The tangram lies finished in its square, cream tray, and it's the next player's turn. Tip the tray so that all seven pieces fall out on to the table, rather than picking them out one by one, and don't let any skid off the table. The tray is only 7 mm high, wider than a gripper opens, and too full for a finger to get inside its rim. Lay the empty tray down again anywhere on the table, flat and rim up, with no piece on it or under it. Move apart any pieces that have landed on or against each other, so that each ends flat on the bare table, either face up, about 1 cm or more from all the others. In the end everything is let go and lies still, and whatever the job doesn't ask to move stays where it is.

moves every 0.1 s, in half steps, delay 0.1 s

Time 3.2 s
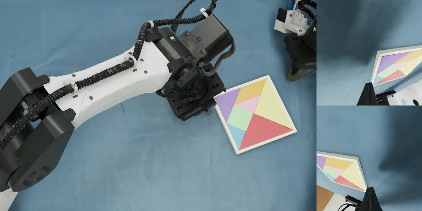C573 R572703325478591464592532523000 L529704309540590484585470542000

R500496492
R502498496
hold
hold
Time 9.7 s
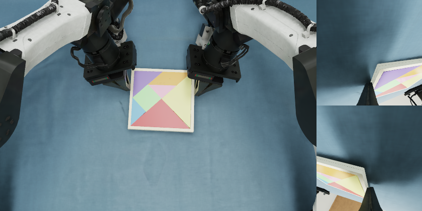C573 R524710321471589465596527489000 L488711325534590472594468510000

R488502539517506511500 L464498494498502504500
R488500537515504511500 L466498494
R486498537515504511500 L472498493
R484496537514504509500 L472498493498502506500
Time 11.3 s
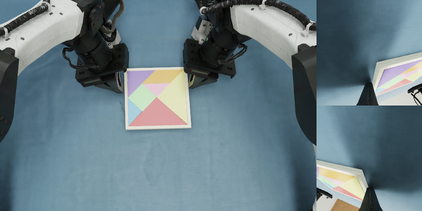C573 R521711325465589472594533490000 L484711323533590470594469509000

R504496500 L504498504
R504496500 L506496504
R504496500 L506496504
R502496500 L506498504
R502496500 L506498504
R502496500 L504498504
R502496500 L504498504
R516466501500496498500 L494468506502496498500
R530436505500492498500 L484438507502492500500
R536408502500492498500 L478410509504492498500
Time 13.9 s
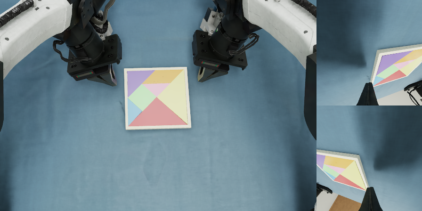C573 R525704326467590471594532491000 L481705325533590473594469512000

L502496498
L502496498
L502496498
L502496498
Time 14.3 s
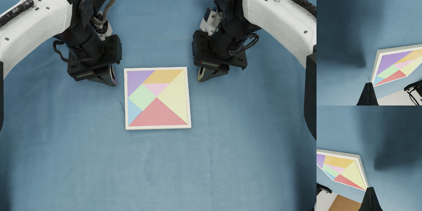C573 R525704326467590471594532492000 L482705325534590472594469512000

L502496498
hold
R500512502 L498512498
R500526502 L496528498
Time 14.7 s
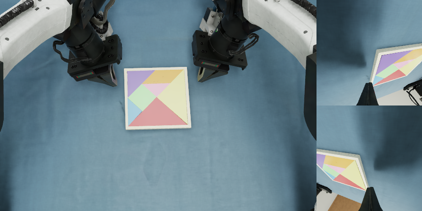C573 R525704326467590471594532492000 L482705325534590472594468513000

R498534500 L498536498
R498538498 L500538502
R498536496 L504536506
R496532498 L506534508
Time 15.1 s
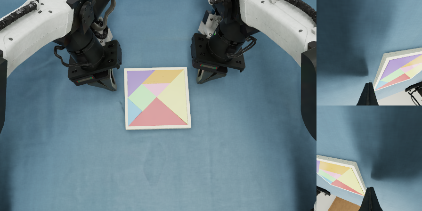C573 R525708327467590471594532492000 L481709324534590471594469513000

R494530498 L510532508
R492528498 L512530505
R490522498 L514526503
R486522497 L516526503
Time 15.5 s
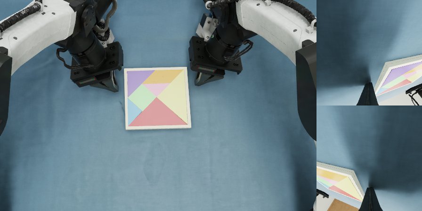C573 R524711327467590471594532493000 L482711324535589472594468513000

R482518497 L518524503
R480516495 L518522501
R478512495 L518518503
R500500500500500500500 L500500500500500500500
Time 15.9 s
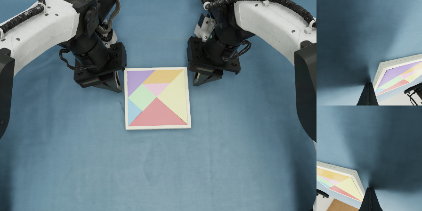C573 R523711327467590472594532493000 L484711324536589472593467514000

R500500500 L500500500
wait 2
R496510500498504500500 L500512506502500502500
R492518498498506498500 L500524510502502504500
R488514499498506498500 L504520510
R484510501 L508514510
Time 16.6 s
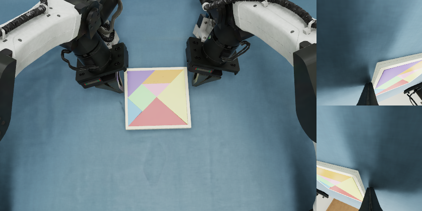C573 R523711327467590472594532494000 L485711324536589471593467514000

R482506501498504502500 L510512510
R480502501 L515508511504502502500
R480502501498504504500 L515506511504502500500
R480500503498504506500 L515504513506502498500
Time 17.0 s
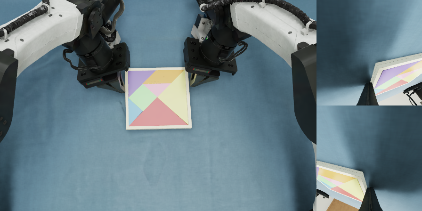C573 R521711326467590472594533494000 L486711324536589471593467513000

R478498503498504508500 L517504515506502496500
R474498505500504508500 L521504515506502494500
R470498505500504510500 L527502517508502492500
R466498506501504514500 L531502517508502490500
R462494506501502516500 L535498516507502488500
R458490504501502516500 L537494516507504486500
R458482504501502516500 L539486516507504486500
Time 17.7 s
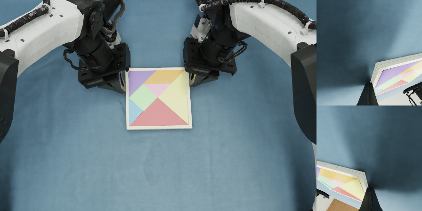C573 R521711326467590472594533494000 L486711323536589471593467514000

R456474504501502518500 L539478516507504486500
R458462502499502516500 L537466512505504488500
R460452500497502516500 L534456508505504488500
R458450502499504516500 L537454510505506486500
R458454500499504516500 L537456512507506486500
R458456498499506516500 L537454516509508484500
R456452498499508516500 L535452516509510484500
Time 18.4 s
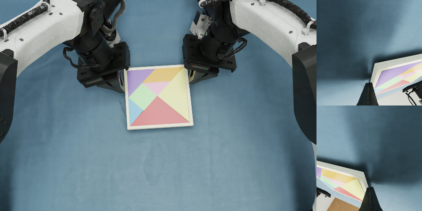C573 R521709327467590472594533493000 L485710323535589470594468514000

R456450498501508518500 L535452516509510484500
R454446498501508518500 L535452518511510483500
R454446502505506520500 L537458522513510481500
R452446504507504520500 L537462526517510481500
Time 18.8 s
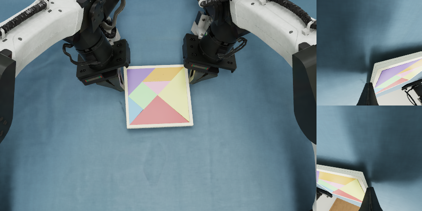C573 R521709327467590472594532491000 L485707323534589468594469514000

R452442508511504521500 L540462530521510481500
R450440510515504521500 L540462532525508481500
R450436510523502521500 L540456530531508480500
R452430508527502521500 L539450526537508480500
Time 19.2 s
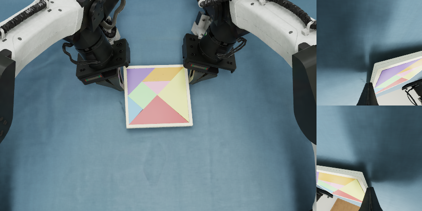C573 R521708327467590472594531490000 L485707323534589469594469514000

R454428508531502521500 L541444524541508480500
R455430512533502522500 L543438522543508480500
R455434516535504522500 L545438526543506480500
R455438516535502522500 L543442526543506480500
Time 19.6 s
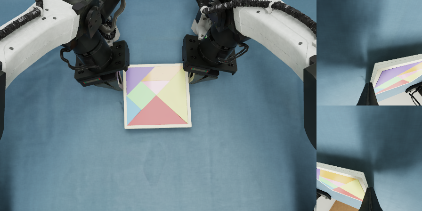C573 R521704326468592480595532493000 L485705323533591477594468509000

R453436516535502522500 L543442526543506480500
R453434518537502522500 L543442528543504480500
R453434516537502522500 L543440530545504480500
R453432516539502524500 L543438530545504480500
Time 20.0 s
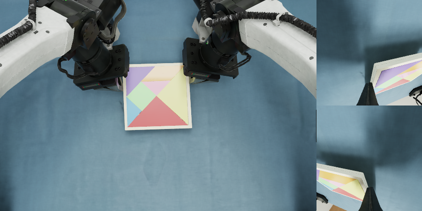C573 R521702325468594489595532497000 L485702321533593486595468505000

R453432518539502524500 L543436530545504478500
R453432518539502524500 L546436532547504478500
R453432520541502524500 L546436532547504478500
R453432518541500526500 L546434532549504478500
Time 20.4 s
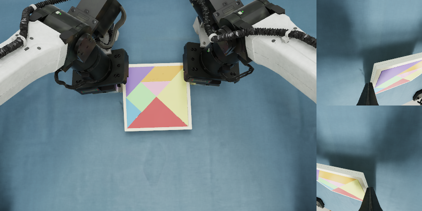C573 R520699323469595499595531501000 L485700320533594496595467501000

R453432518539500526500 L546434532547504478500
R453430520539500526500 L546434532545504478500
R453436518533500524500 L546436534539504478500
R453440516529500525500 L544442532535506478500
